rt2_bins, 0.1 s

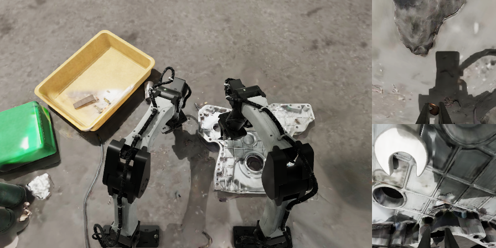R 348 -108 82, -17 19 -97, -91 -40 8, 16. L 386 95 72, 2 3 -100, 51 -86 -1, 11. Camera 63 36 885, 38 0 -92, 1 -100 0

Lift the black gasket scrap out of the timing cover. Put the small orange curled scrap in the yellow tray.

0 129 128 130 128 128 128 255 132 137 134 128 126 132 255
